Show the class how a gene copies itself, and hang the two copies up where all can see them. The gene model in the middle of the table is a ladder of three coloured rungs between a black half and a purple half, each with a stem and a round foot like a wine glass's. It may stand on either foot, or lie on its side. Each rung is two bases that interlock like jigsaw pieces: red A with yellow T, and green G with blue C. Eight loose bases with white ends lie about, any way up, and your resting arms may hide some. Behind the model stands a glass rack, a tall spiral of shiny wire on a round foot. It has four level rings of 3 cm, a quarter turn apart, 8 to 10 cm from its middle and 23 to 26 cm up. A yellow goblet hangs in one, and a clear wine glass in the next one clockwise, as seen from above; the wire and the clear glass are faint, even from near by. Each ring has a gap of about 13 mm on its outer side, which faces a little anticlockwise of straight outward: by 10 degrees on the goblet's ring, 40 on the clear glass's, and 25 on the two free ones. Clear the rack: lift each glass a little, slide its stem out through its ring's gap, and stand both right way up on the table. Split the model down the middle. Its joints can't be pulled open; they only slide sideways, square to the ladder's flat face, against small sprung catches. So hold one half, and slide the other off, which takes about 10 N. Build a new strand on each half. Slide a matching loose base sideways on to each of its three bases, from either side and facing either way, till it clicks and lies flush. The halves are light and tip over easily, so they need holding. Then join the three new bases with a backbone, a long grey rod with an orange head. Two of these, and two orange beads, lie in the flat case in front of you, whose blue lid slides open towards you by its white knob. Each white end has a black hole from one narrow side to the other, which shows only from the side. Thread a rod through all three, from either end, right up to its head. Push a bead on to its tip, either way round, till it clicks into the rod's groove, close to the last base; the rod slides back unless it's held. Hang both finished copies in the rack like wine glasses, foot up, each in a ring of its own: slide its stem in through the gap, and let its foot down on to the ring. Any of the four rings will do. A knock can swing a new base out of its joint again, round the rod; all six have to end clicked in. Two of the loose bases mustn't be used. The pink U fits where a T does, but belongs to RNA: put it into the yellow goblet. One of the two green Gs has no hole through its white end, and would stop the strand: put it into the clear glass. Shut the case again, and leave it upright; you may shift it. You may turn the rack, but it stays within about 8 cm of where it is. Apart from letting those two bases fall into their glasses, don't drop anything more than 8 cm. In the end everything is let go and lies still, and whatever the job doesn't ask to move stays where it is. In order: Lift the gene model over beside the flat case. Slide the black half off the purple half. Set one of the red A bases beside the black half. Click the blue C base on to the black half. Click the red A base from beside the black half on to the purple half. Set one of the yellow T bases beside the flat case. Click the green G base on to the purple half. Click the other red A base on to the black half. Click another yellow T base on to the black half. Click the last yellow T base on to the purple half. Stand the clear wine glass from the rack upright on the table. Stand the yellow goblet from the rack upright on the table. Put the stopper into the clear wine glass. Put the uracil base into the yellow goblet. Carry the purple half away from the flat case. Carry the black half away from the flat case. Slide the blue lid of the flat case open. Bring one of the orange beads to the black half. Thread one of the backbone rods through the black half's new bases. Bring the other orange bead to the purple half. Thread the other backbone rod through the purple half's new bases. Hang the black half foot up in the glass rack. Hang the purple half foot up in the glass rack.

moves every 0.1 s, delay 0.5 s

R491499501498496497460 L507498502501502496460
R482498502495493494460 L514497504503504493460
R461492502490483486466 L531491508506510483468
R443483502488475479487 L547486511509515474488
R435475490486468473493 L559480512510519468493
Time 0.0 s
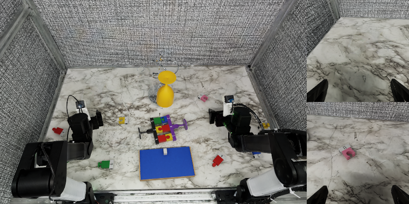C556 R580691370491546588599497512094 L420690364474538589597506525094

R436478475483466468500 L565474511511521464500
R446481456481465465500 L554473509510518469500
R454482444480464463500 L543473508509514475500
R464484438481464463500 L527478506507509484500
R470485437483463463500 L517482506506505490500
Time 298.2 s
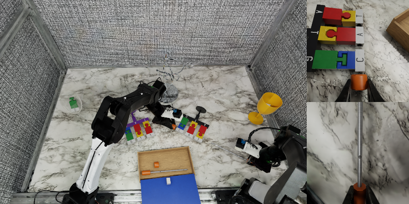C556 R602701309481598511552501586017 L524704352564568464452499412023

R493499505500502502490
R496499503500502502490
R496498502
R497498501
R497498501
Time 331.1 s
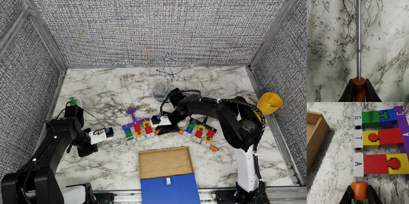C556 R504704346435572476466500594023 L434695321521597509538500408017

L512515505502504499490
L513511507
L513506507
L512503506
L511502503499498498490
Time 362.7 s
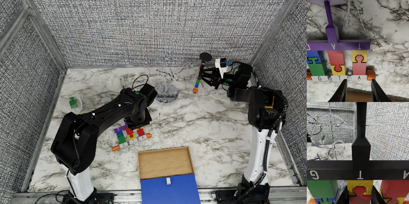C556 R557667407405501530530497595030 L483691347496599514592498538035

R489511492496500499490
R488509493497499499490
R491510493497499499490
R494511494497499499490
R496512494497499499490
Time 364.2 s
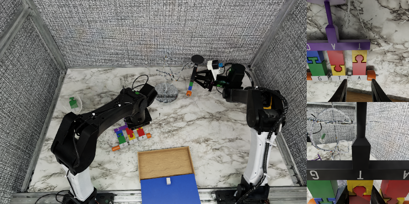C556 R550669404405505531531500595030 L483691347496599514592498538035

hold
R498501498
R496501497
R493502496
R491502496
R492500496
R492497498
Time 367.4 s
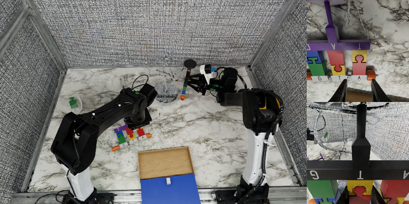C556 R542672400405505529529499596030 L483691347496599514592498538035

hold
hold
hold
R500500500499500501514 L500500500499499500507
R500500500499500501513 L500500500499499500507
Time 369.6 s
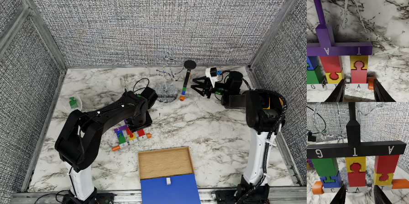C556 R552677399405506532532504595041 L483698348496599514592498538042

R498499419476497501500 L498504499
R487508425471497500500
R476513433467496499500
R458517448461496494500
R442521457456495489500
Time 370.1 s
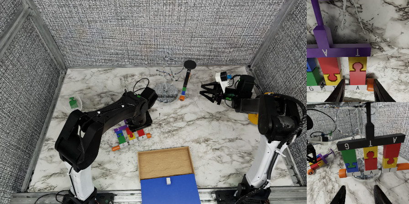C556 R558673382405511531532517593041 L483698348496599514592498539042

R435524459452497483500
R438523460451500478500
R446519457454504472500
R451516453457507468500
R460515444462510464500
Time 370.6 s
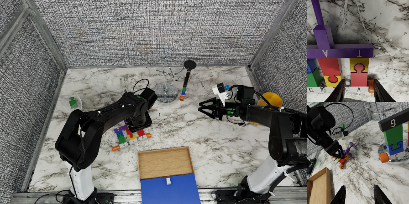C556 R546676359405526517528550582041 L483699348496599514592498539042

R466514439465512461500
R477511433472515457500
R485508432478517454500
R498502429487520452500
R508497429495522451500
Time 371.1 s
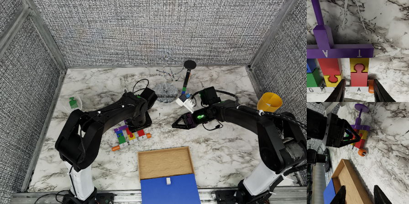C556 R521684342417556490543573552041 L483699348496599514592498539042

R520490433506524453500
R528484438514525456500
R532483457517523465500
R532483476518521473500
R528488496513517483500
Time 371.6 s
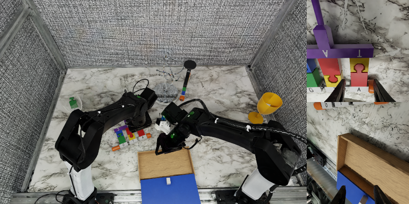C556 R506689308461588475584546529041 L483699348496599514592498539042

R522491506509513490500
R515494508506508494500
R510493507504505497500
R508493505503503498500
R506493504503502499500
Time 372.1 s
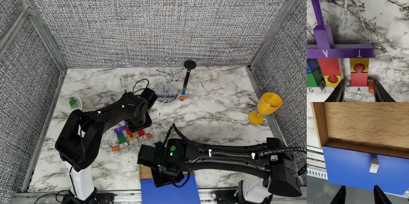C556 R511684287495600493598506518041 L483699348496599514592498539042

R505493504
R503494503
R501497502
hold
hold
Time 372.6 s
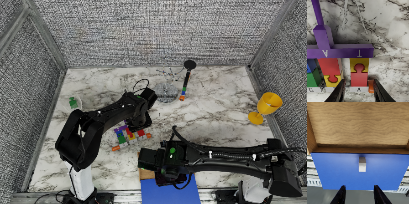C556 R514684288500600497599500512041 L483699348496599514592498539042

hold
L500505502
L499509504501499500500
L499510504
L499511503
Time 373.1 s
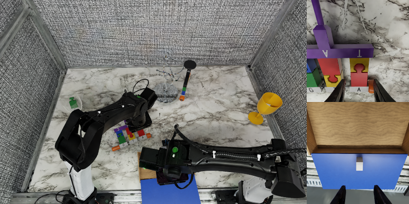C556 R514682289500600499599500511041 L483699348496599514592498539042

L500511504
L500509503
L500509503
L500509503
L500508502
L499508502
L499508502
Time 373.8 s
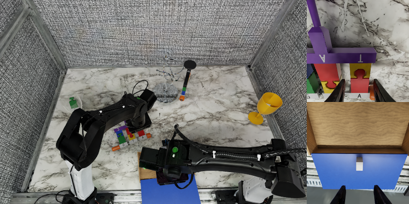C556 R514682289500600499599500511041 L483702349496599514592498539042

L499507502
L500505501
L500503501
L500502501
L499502500
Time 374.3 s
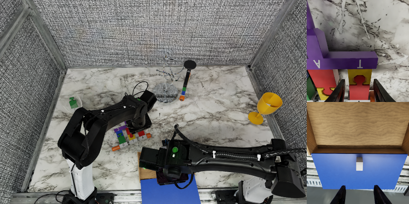C556 R514682289500600499599500511041 L483705349496599514592498540042

L499502500
L499502500
L499502500
hold
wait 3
L500500501500500500460
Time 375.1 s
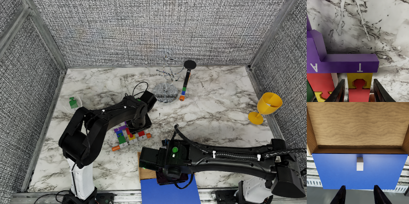C556 R514682289500600499599501511041 L483706349496599514592498540042

L500500501500500500460
L500500501500500500471
L500500501500500500471
L500500501500500500471
R509497500 L499500500
R518492502 L498500500
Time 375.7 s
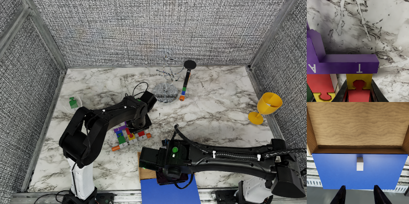C556 R514682289500600499599501511041 L483706349496599514592498540030

R540484502 L496498499
R558473503 L493496498
R573470500 L492490497
R578473497 L491484496
R566484493499497497500 L492474497
R552491492498497496500 L494464496
R531497493498496496500 L503456500508505499490
R518499495498497496500 L512451507516509497490
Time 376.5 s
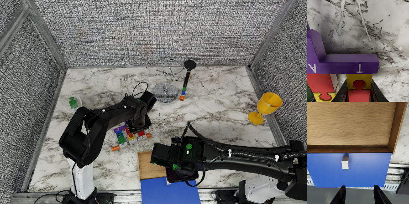C556 R525678290498600499600502509041 L482706349496599514592498540030

R509499496499497498500 L523450514528516496490
R506499497 L531453517536522496490
R505499498 L536453516543524497490
R505499498 L540449519548524496490
R505499498 L540436519553522493490
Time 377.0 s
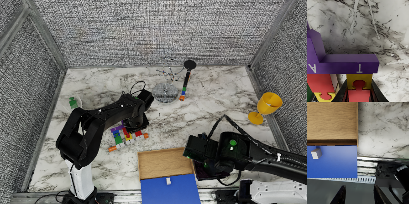C556 R545672290499600499600502510041 L480701348495599514592499538030

R504499498 L541424518556520490490
R502499499 L537411512558515487490
L534402505560512484490
L536403507557508483490
L538406511553505483490
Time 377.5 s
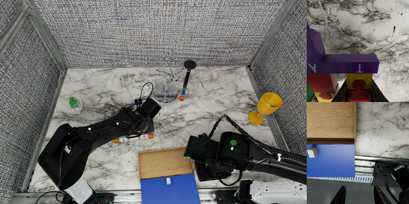C556 R546672289499600499599501511041 L490692347506586550599490504030

L551421527547502485490
L560437536542500488490
L564458538537499491490
L566460536535499490490
L553452526532499486490
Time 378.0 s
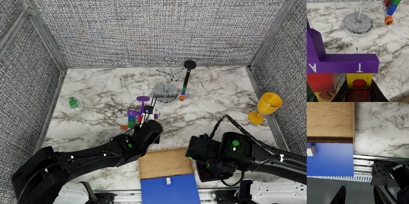C556 R547672289500600499599501512041 L502675344527547584596491474030

L540447518529499484490
L523443509522499484490
L513444504517499484490
L509448501513499485490
L508453500511500486490
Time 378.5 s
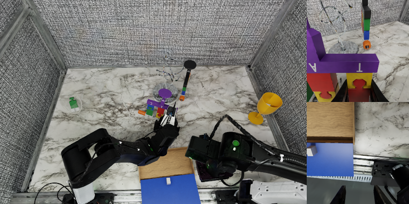C556 R547672289500600499599501512041 L524680357529521593595507469030

L509457499510501487490
L509460498509501487490
L508464498508501488490
L505471499506501491490
L501480500504501493490
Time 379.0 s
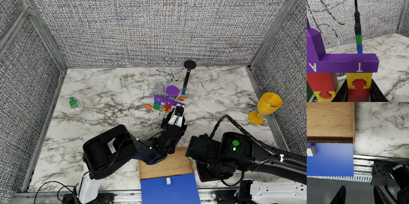C556 R547672289500600499599501512041 L527676360528508596595508471030

L499486500502500496490
L499490500501500497490
L499493500
L500495500
hold
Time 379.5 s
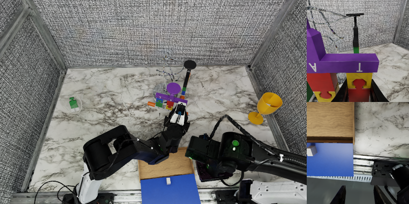C556 R547672289500600499599500512041 L530669360529500596596503471030

hold
hold
hold
L500502500
L500502500
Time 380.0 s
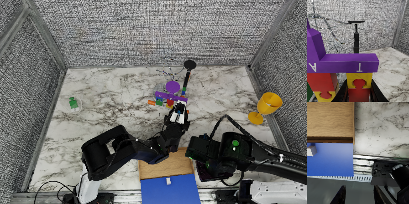C556 R547672289500600499599500512041 L530666360529497596596500471030

L500502500
L500502500
hold
hold
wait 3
L499500504
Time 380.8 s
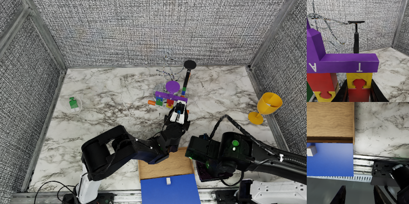C556 R547672289500600499599500512041 L530666360529497596596500471030

L499501507
L498501512499501501490
L497503516
L498505514
L499505512
L502506509498503501490
L502507509498503501490
L501508510498502501490
L501508510498502501490
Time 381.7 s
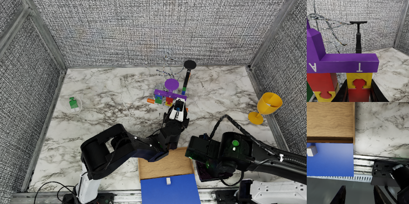C556 R547672289499600499599501512041 L528666363528498596596500472030

L502508510498502501490
L502509508498502502490
L502510505498502502490
L503511503498502502490
L503510502
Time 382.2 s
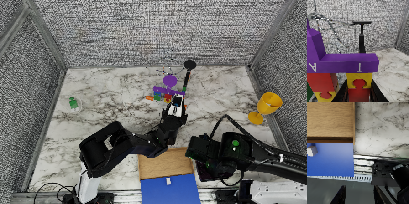C556 R547672289499600499599501512041 L527665367528499596596499472030

L502509502
L502509502
L502508502
L501508501
L501508501
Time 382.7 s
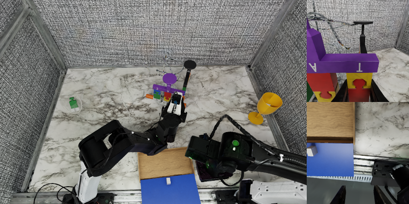C556 R547672289499600499599501512041 L527665368529500596596499471030

L501508501
L500505501
hold
hold
L499498500
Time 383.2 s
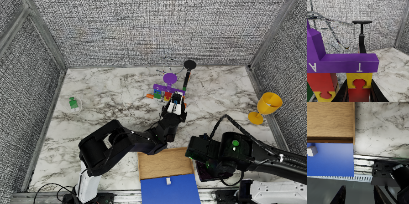C556 R547672289499600499599501512041 L528666369530501595595499470030

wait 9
L499498502
L499499504
L499499507
L500499509
L502499508
L503501508
L503504508
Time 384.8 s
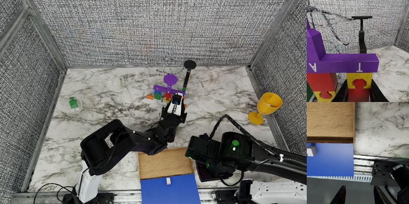C556 R547672289499600499599501512041 L528668369530502595595500470030

L503506507
L502507509
L501508511
L500508511
L500509510
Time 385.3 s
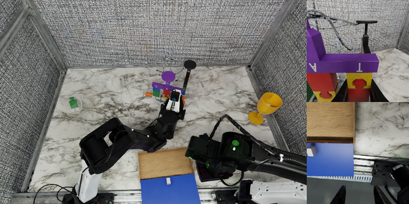C556 R547672289499600499599501512041 L527666372529500596596498471030

L501510509
L504510505499501503490
L504513503499501503490
L504515501499501503490
L504514500
